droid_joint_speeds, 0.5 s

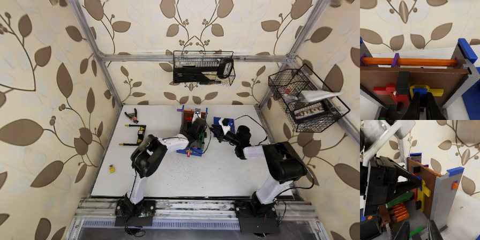R joints 12 101 37 56 -38 -5, 405 -116 163, 64 76 -10, 77 -64 0, 21. L joints -45 116 77 15 -33 -14, 465 -25 161, 92 -15 -36, -16 -99 1, 9. Camera -127 70 889, 63 1 -78, 1 -100 -1

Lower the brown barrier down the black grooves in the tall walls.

[0.00, 0.00, 0.00, 0.00, 0.00, 0.00, 0.77, 0.00, -0.02, 0.00, 0.00, 0.04, -0.03, 0.78]
